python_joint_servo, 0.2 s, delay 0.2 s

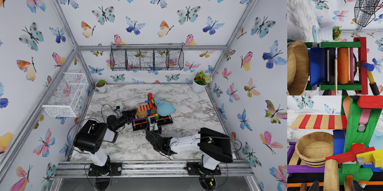R joints 70 100 43 29 57 23, 261 17 126, 95 17 -26, 19 -98 2, 38. L joints -14 97 17 79 35 -90, 330 126 151, 66 -75 0, 0 0 100, 15. Camera -117 68 881, 63 0 -78, -1 -100 0
right.servo_j([1.230, 1.741, 0.743, 0.502, 0.993, 0.400])
right.gripper.move(0.038)
left.servo_j([-0.245, 1.686, 0.303, 1.384, 0.614, -1.573])
left.gripper.move(0.015)

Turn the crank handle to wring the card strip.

right.servo_j([1.200, 1.774, 0.758, 0.564, 0.955, 0.365])
left.servo_j([-0.245, 1.686, 0.303, 1.384, 0.612, -1.573])
left.gripper.move(0.016)
